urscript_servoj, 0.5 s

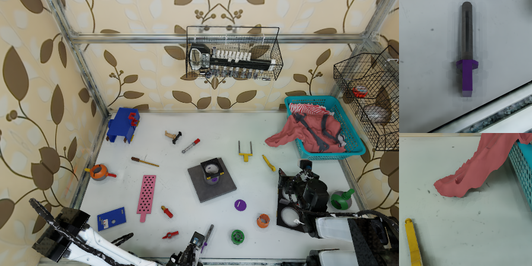R joints 4 77 8 52 4 1, 337 -296 92, 95 0 -30, -1 -100 -1, 94. L joints -111 72 43 -59 -37 -85, 26 85 98, 55 -27 -79, -44 -90 0, 30. Camera -120 54 893, 63 2 -78, 1 -100 -2
servoj([0.0632, 1.3483, 0.1375, 0.9131, 0.0663, 0.0131]) # right
rq_move(0) # right
servoj([-1.9447, 1.2540, 0.7509, -1.0346, -0.6541, -1.4879]) # left
rq_move(172) # left

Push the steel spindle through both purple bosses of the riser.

servoj([-1.8568, 1.2834, 0.6641, -0.8489, -0.6526, -1.3797]) # left
rq_move(174) # left
